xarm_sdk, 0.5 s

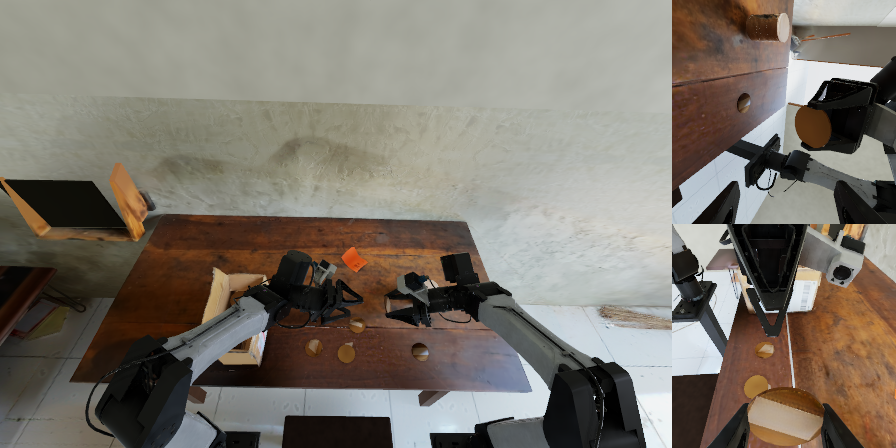R 283 -106 194, 6 91 -41, 100 -7 -2, 48. L 276 -10 200, 3 -92 -40, 6 -40 92, 66. Camera -49 47 867, 67 -2 -74, 0 -100 3
right.set_servo_cartesian([282.7, -106.5, 194.3, -177.7, -65.7, 83.8])
right.set_gripper_position(432)
left.set_servo_cartesian([276.4, -10.1, 199.7, 113.6, 2.7, 3.0])
left.set_gripper_position(593)

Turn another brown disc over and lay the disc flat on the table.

right.set_servo_cartesian([262.2, -168.8, 142.3, -176.2, -47.3, 82.1])
right.set_gripper_position(374)
left.set_servo_cartesian([257.8, -4.9, 142.1, 132.6, 3.4, 6.8])
left.set_gripper_position(595)
